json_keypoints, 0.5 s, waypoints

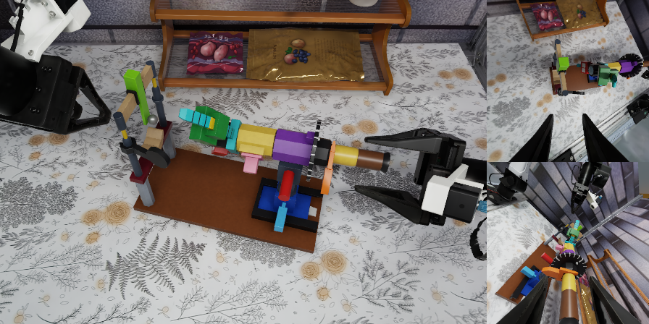R 248 -165 200, 24 97 -3, 63 -13 77, 60. L 277 174 268, 40 -39 -83, -40 -89 23, 44. Camera -30 4 590, 59 -2 -81, -2 -100 1
{"right": {"points": [219.0, -281.1, 203.4, 222.6, -159.4, 168.9, 272.9, -169.8, 230.3]}, "left": {"points": [228.8, 220.7, 366.8, 264.4, 145.3, 274.9, 289.8, 201.8, 260.4]}}

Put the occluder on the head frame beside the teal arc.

{"right": {"points": [247.0, -287.6, 179.6, 251.7, -166.0, 144.9, 304.4, -177.6, 204.5]}, "left": {"points": [228.7, 220.9, 366.7, 264.4, 145.4, 274.9, 289.8, 201.6, 260.4]}}
